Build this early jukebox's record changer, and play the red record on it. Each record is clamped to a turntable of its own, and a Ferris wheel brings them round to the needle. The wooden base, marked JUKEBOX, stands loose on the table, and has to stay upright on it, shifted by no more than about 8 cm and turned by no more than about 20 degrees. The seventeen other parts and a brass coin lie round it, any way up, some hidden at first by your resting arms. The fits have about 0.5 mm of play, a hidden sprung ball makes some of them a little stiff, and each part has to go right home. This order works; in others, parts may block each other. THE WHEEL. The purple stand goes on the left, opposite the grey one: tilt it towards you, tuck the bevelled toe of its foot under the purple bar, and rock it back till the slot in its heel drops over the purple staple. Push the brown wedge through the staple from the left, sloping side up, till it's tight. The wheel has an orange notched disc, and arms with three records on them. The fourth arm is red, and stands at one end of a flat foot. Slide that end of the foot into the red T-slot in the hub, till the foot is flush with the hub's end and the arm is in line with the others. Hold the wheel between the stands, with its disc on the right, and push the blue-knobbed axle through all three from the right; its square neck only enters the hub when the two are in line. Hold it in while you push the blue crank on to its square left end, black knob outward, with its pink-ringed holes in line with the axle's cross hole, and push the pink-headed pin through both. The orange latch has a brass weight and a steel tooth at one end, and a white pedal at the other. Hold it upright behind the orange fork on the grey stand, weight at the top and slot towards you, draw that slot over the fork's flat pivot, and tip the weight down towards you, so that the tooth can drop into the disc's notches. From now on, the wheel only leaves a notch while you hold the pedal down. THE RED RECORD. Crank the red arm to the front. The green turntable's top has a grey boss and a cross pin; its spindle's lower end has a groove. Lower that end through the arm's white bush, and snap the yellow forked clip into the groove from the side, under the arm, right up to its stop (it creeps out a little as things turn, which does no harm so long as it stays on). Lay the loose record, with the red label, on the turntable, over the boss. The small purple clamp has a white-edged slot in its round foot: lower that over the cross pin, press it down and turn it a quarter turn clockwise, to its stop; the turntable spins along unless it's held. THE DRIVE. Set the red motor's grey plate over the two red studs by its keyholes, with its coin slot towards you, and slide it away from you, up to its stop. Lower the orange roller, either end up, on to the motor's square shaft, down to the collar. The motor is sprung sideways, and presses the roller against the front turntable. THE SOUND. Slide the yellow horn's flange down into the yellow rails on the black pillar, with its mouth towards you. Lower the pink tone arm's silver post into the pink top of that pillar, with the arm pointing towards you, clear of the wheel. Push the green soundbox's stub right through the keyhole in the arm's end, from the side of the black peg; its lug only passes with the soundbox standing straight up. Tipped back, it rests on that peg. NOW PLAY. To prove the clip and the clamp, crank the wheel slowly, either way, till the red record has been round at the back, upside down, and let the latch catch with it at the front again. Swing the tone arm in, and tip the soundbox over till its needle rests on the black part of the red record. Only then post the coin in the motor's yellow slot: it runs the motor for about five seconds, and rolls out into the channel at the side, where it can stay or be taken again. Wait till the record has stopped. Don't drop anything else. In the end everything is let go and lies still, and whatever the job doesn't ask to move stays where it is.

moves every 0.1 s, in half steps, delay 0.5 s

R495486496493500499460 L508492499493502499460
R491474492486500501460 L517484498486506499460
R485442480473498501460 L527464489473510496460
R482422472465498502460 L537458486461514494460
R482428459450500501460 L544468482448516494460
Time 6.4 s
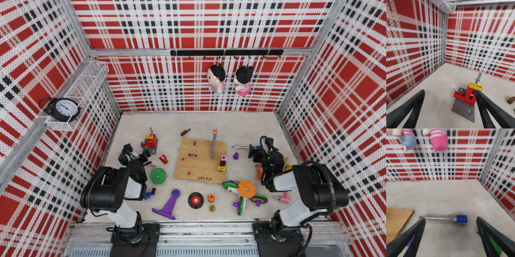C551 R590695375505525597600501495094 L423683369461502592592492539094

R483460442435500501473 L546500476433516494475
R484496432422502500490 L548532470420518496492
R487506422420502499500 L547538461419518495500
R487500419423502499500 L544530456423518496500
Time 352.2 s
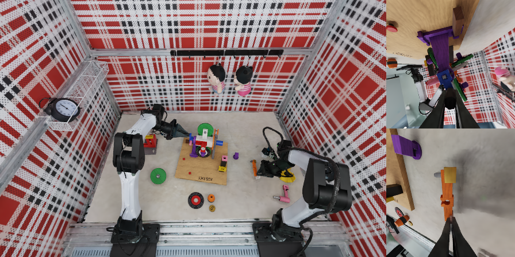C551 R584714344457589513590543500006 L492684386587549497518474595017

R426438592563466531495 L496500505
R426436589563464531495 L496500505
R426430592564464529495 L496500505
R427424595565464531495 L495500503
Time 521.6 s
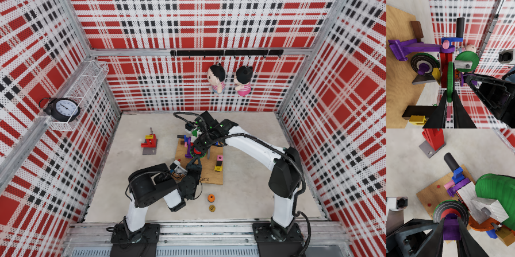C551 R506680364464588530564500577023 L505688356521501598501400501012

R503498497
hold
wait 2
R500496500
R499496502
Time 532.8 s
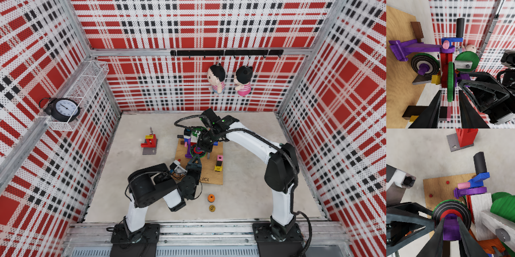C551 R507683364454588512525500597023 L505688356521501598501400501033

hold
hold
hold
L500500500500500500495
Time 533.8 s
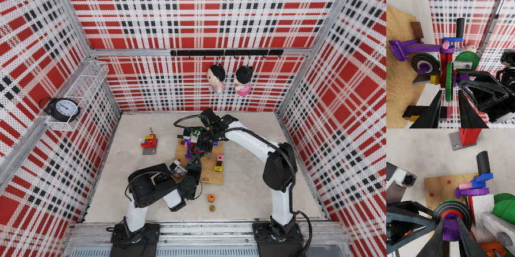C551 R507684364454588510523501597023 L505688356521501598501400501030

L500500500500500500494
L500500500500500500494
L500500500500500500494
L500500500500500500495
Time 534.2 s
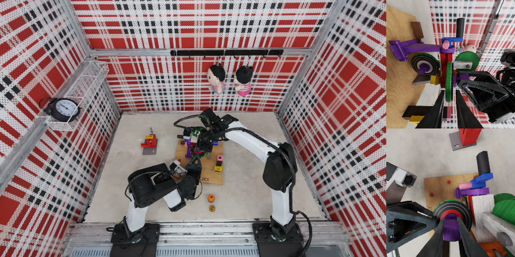C551 R507684364454588510523501597023 L505688356521501598501400501021

L500498500501500498495
L500498500501500498495
L500498500501500498495
L500498500501500498507
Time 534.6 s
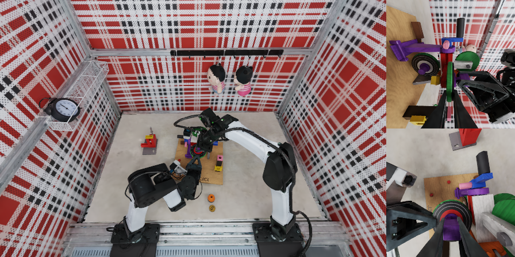C551 R507684364454588510523501597023 L505688356521502598501400501012

hold
hold
hold
R498502499500508500490
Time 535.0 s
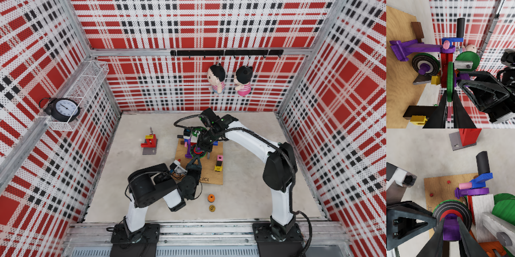C551 R507684364454588510523501597023 L505688356521502598501400501012

R497502497500514500490
R498502499500530500490
R502502501501542498490
R502502501501550498490
R503502503501554498490
R503502503501556498490
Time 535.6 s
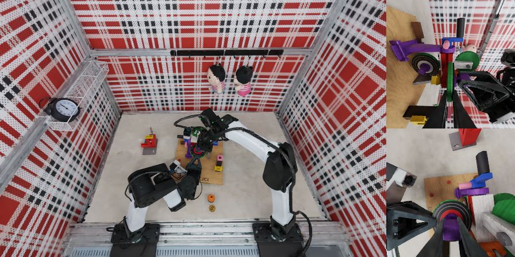C551 R507684364454588510524502597023 L505688356521502598501400501012

R503502503501558498490
R505502504501558498490
R505502504500560500490
R505502504500562500490
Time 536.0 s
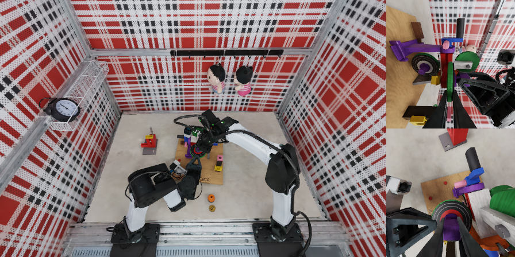C551 R507684364457588518543502590023 L505688356521501598501400501012

R507504504499562502490
R507504504500562503490
R507504504500562503490
R507504504500562503490
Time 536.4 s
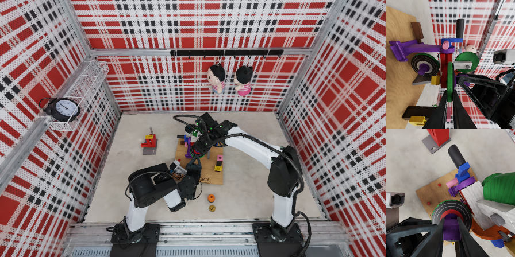C551 R507683364463589527561501579023 L505688356521501598500400501012

R507504504499562502490
R509504502500562500490
R509504502500560500490
R509504502499562502490
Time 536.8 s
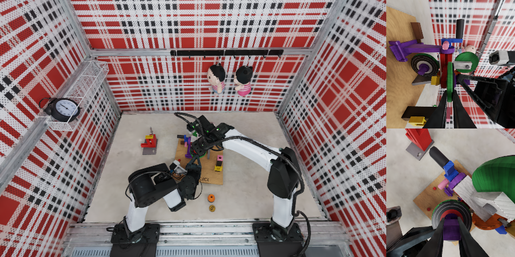C551 R507683364471589536579501561023 L505688356521501598500400501012

R510504500499560502490
R508504499499560502490
R508504499499560502490
R508504499499562502490
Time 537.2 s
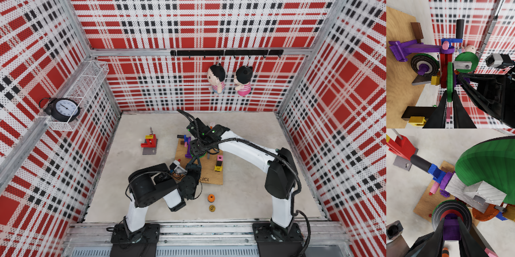C551 R507683364482589543593501537023 L505688356521501598500400501012

R510504498500562503490
R510504498500562503490
R508504496500560503490
R508504496500560503490
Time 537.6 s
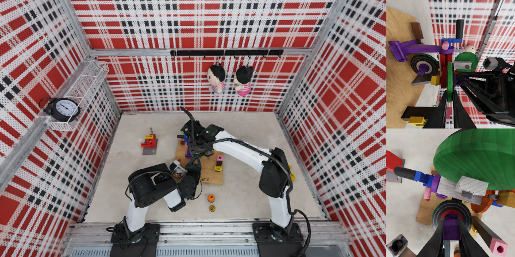C551 R507683364494589546599501512023 L505688356520501598500400501012

R509504495502560504490
R508504496503546503490
R507504495503530503490
R503504497503518503490
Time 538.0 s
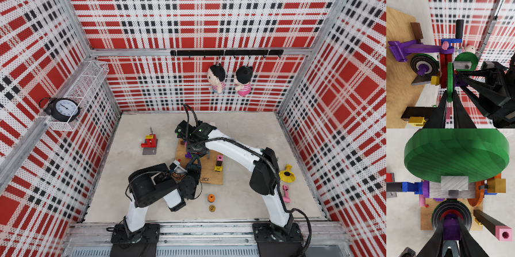C551 R507683364507589545599500486023 L505688356520500598500400500012

R503504497503512503490 L504502498
R501504498502508501490 L504502498
R501504498502508501490 L504502498
L504502498
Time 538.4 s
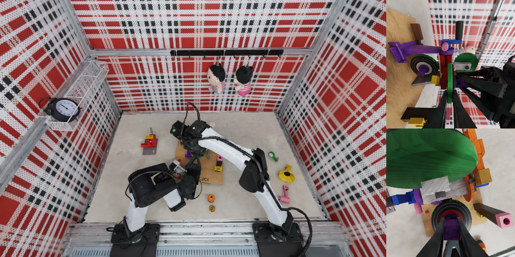C551 R508683364517589542593500464023 L504688356520500598500400500012

L504502498
L504502498
L504500498
R501498498 L504500498
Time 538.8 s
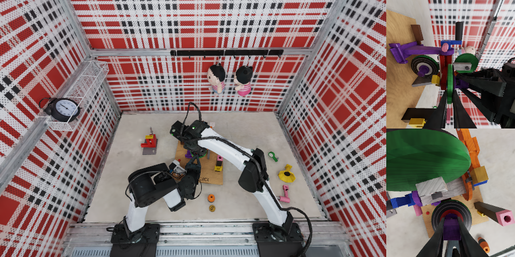C551 R508683364518589542591501459023 L504688357520501598501400500012

R501494498 L504500498
R501492498 L504500498
R500488500 L504500498
R501484498 L504500498
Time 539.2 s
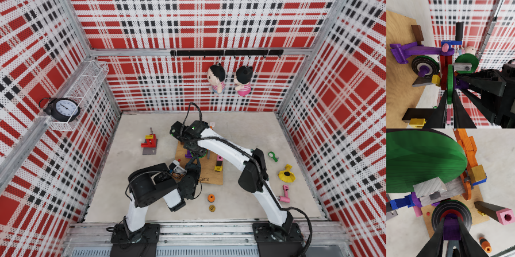C551 R508683364518589543590502457023 L504688357519501598501400500012

R501480498 L504500498
R501480498 L504500498
R501482498 L504500498
R501482498 L504500498
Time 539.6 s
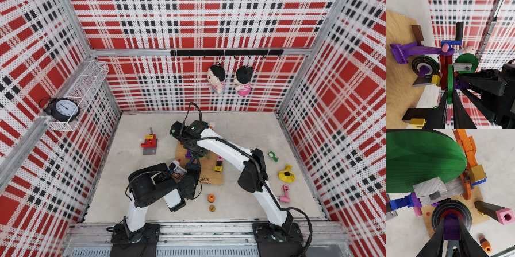C551 R508683364519589542590501457023 L504688357519501598501400501012

R500482500 L504500498
R500482500 L504500498
R498482499 L504502498
R500484500 L504502498
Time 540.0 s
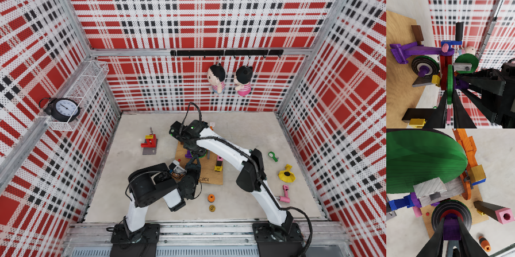C551 R508683364520589542590500456023 L504688357519501598501400500012

R498484499 L504502498
R497486500 L504504498
R497486500 L504504498
R499494502 L501502498
R500500500500500500490 L500502500500500500500
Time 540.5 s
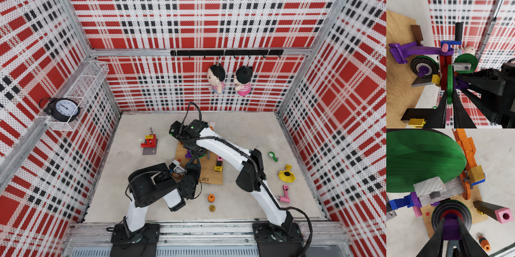C551 R508683364520589542590500456023 L504688357519500598501400500012

hold
R500502500500500500514 L500502500500500500522
R500502500500500500514 L500502500500500500522
R502502501501500498513 L494502501499496502513
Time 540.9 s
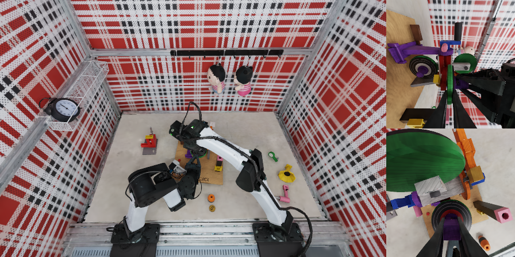C551 R508683364520589542590500457023 L504687357519500598500400500012

R506504499 L486502504499492502500
R506504499 L483502504499490502500
R506506499 L483502504499490502500
R506506499 L486502504500492500500
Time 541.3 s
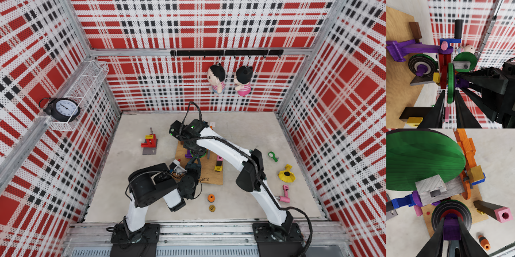C551 R507682364519589541590501457029 L505687356522499597499400500027

R507506501 L489502504500494500500
R507502501 L493500502
R506498502 L496500502
R506496502
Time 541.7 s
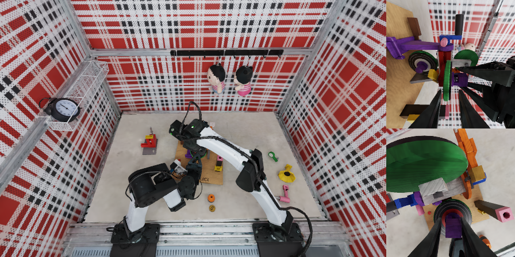C551 R507682364518589542590502457036 L506687356523500597499400500033

R503494503
R502496501
R502494501
R500494500
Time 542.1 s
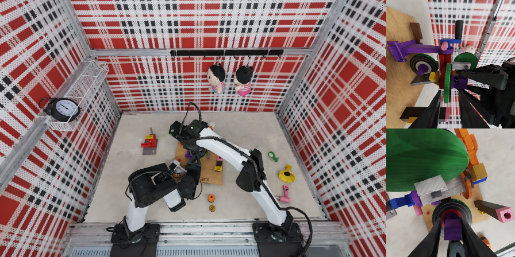C551 R507683364519589541590500457036 L505687356520500598499400500033

R500496500
R500496500
R500496500
R500496500
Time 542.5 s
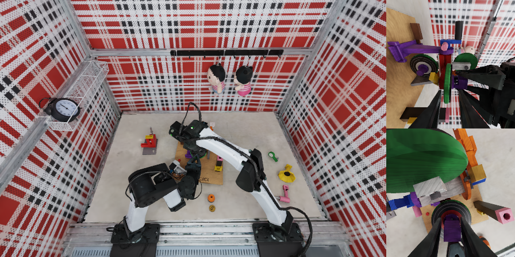C551 R508683364520589542590500457036 L504687356520500598499400500033

hold
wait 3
R495474488503500505500 L500502482498502506500
R488448474507500511500 L496502463495502509500
R489450475507500511500 L494502466495502509500
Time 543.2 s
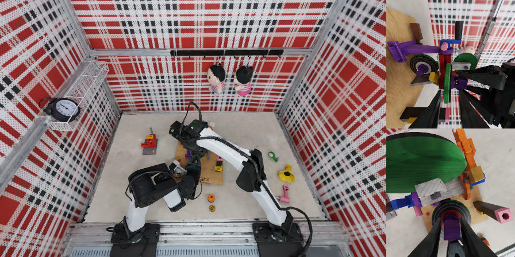C551 R508683364520589542590500457036 L504687356520500598499400500033

R490462484505500509500 L477500455493506515500
R498484496 L458502447489508520500
L458506450489508520500
R500502503 L457514462486518520500
R500502503 L452530473482526522500
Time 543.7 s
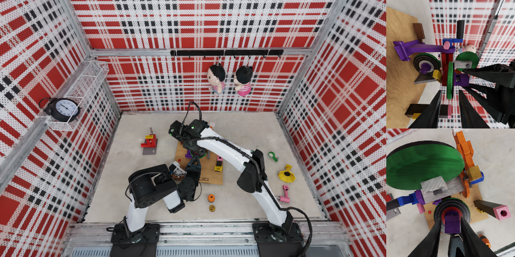C551 R507680362517588544590504457036 L505689353522502598502400501033

R500502503 L463538498483540520495
R500502503 L484534529489548514495
R499506502 L513534544491556511494
R499506502 L529530534492560509494
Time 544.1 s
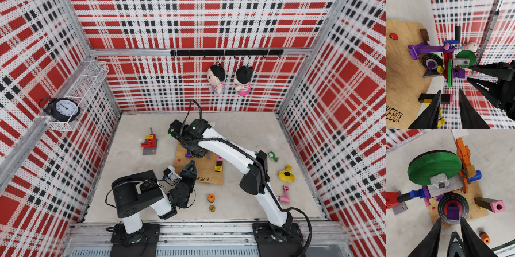C551 R506676361514588545590507458036 L499688346526506596508400505033

R497506500 L539508525499558502494
R497506500 L542490512504546498494
R497506500 L536488509505538497494
R500508500 L527486512507532498494
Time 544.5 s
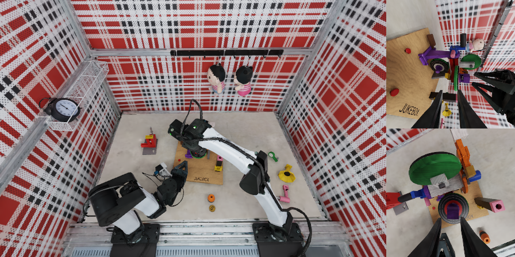C551 R506675361514588546590508457036 L490692349537516592516402510028

R500510500 L515486520507526498494
R500510500 L513484519507522498494
R500510500 L513486516507522498495
R500510500 L513490516506520499495
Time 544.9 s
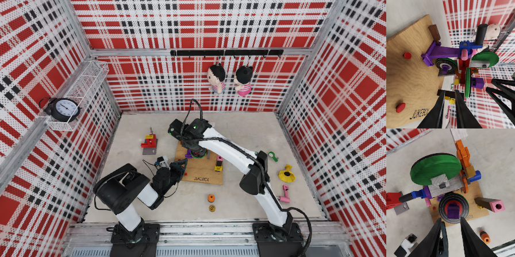C551 R506675361514588546590508457036 L492697354555522581520403513019

R501510498 L509492518506518499495
R500510497 L508490512506514499495
R501508498 L506492508504510501500
R501506498 L505492504504508501500
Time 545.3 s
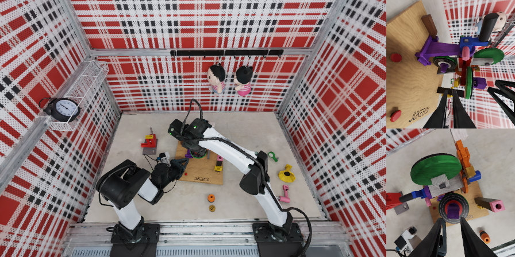C551 R506675361514588546590508457036 L493697357564521574520403510010

R501506498 L503492505
L501492506504502501507
L501492506
L499494507
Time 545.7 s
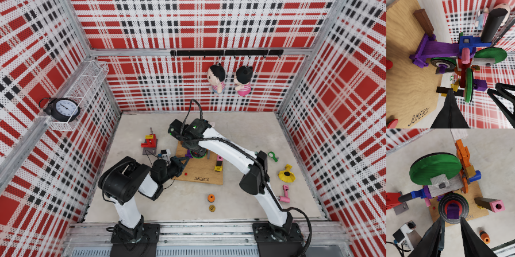C551 R506675361514588546590508457036 L494697359569520569520402509000

L499496504
L499496504
hold
hold
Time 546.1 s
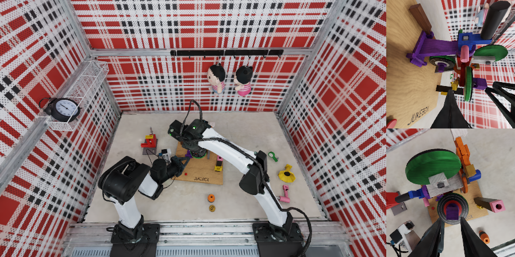C551 R506676360515588545590507457036 L495697359571520567520402507000

L506498502500500500490
L511498506
L515500507
L518502507
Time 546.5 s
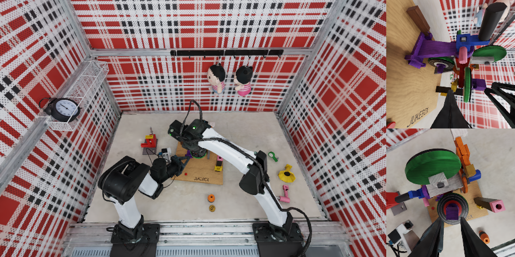C551 R506676360515588545590507457036 L495696359571519568521402506000

L512506505
L510506500
L506506499
L504506498
L504506498
L504506498
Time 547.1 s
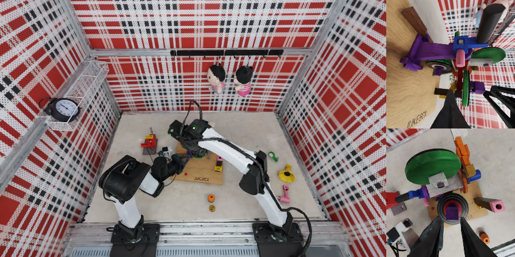C551 R506676360515588545590507457036 L496696361571519568521402505000

L504506498
hold
hold
hold
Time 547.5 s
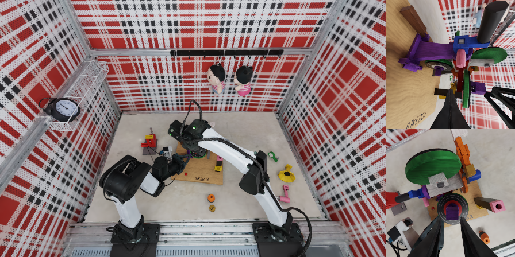C551 R506676360515588545590507457036 L496696361571519568521402505000

L506494499
L513492500
L517488498503504497500
L517484498504506495500
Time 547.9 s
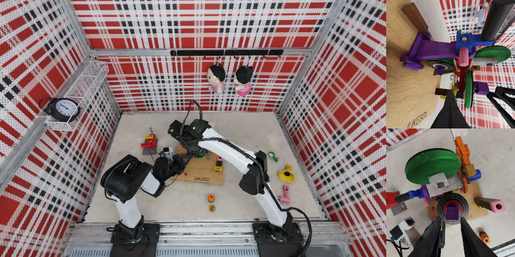C551 R506676360515588545590507457036 L497697361571520568521403506000

L521480497505508494500
L525476495505512494500
L525476495505512494500
L525476495505512494500
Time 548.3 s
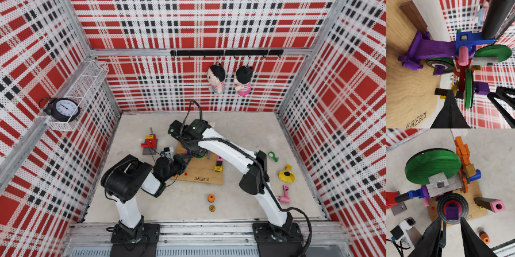C551 R506676360515588545590507457036 L498697361570520568522403506000

L525476492505512494500
L525476492505512494500
L525476492505512494500
L525476492505512494500
L525476492505512494500
L525476492505512494500
L512482495504508495500
L498490499503502497500
L479494493500502500500
L459498490500500503500
L448494491500502513500
L439490499502502525500
L440484507502506538500
L443490510501508550500
L443500515498508556540
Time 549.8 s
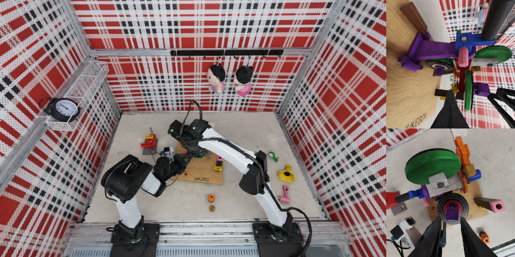C551 R506676360515588545590507457036 L497697361570520569522403506000

L441510511493508559540
L438520509489508561540
L437518505489508561525
L435510506492508560517
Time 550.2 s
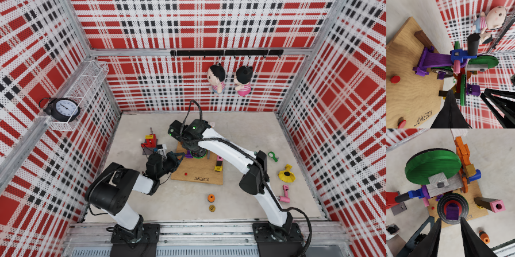C551 R506676360515588545590507457036 L487692364566525571532405504000

L432506506493506562505
L430502510495504563500
L427498510496504561500
L426496511498504563500
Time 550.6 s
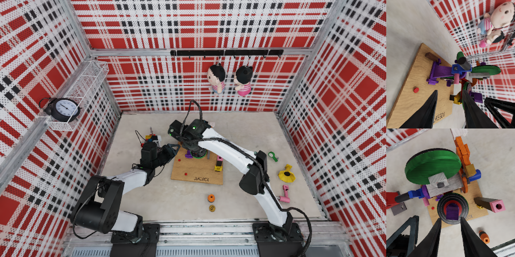C551 R506676360515588545590507457036 L479689369558540571555417503053

L423496512499504561500
L418510518499502561500
L410524524496500561500
L407542527496498559500
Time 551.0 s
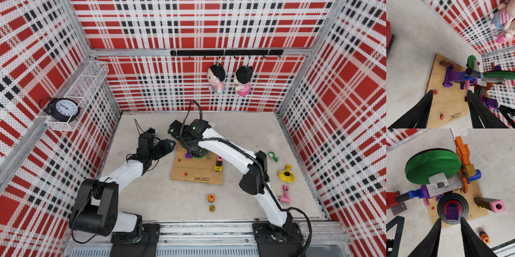C551 R506676360515588545590507457036 L470688373546556569576435503063

L413544530498498553500
L424536526502498545500
L447516521504500529500
L454502524508500525500
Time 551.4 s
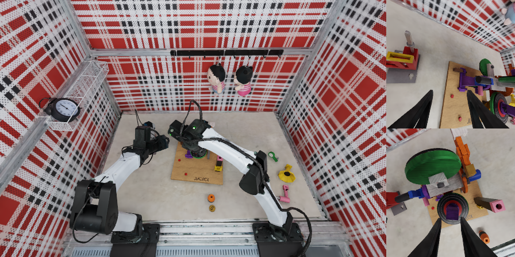C551 R506676360515588545590507457036 L458686378527566570592462501063

L458496525511500522500
L460500527509498520500
L464500525509498518500
L467498522509498515500
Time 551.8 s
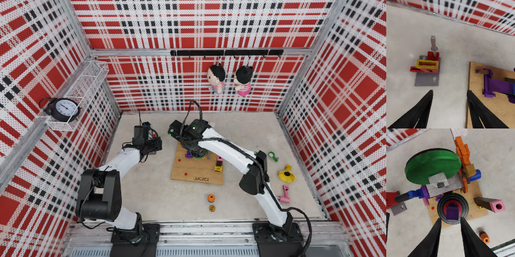C551 R506676360515588545590507457036 L449694381512573567598482502063

L471494520508498512500
L472496518507498511500
L473498517507498511500
L473498517505498512500
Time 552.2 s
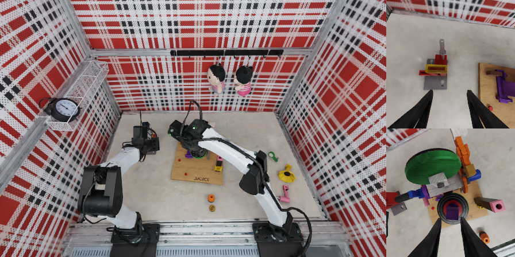C551 R506676360515588545590507457036 L444696383506573568600491501063

L476494514505498509500
L480492512505498507500
L484490510505498504500
L487488510506498502500
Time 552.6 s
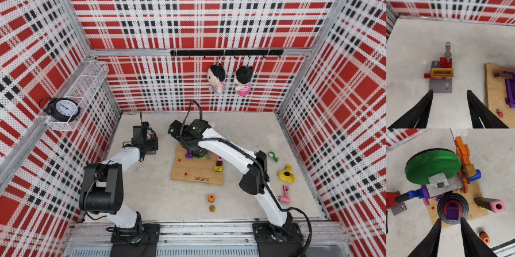C551 R506676360515588545590507457036 L441697385502572569600497501063

L488488508
L488490508
L491492508
L495492506
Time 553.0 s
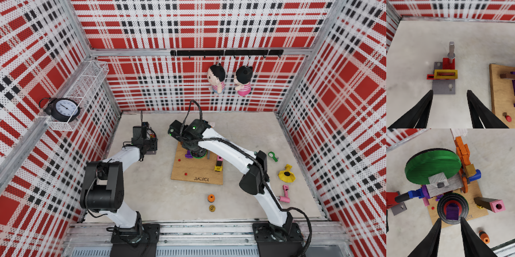C551 R506676360515588545590507457036 L440698385499572569600500501063

L499494504
hold
hold
hold
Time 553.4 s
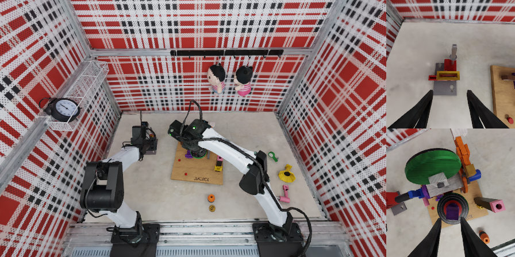C551 R506676360515588545590507457036 L439698386498571570600501502063

hold
L497516513
L495526525
L497530529
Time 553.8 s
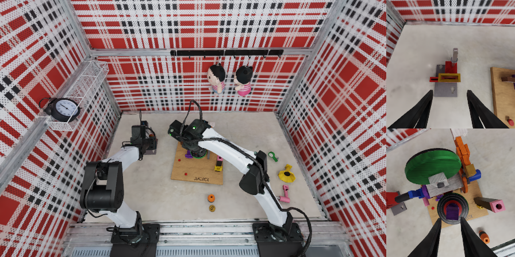C551 R506676360515588545590507457036 L438697387498570571600501502063

L500528526
L501516524
L501510524
L502508520
L500510516
L501510514
